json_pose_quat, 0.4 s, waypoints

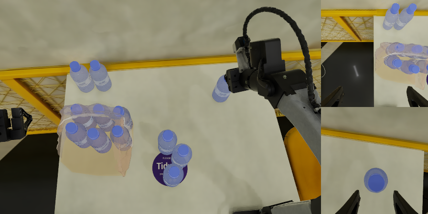R 424 -245 185, 58 9 -81, 15 -99 0, 51. L 277 353 309, 48 -1 -88, 0 -100 2, 93. Camera 68 14 821, 39 -3 -92, -7 -100 0
{"right": {"position": [0.424, -0.245, 0.185], "rotation": [0.022, -0.949, -0.073, -0.306], "gripper": 0.051}, "left": {"position": [0.277, 0.353, 0.309], "rotation": [0.008, 0.969, 0.002, 0.249], "gripper": 0.093}}

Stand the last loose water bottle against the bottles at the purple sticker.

{"right": {"position": [0.438, -0.244, 0.163], "rotation": [0.022, -0.950, -0.070, -0.303], "gripper": 0.052}}
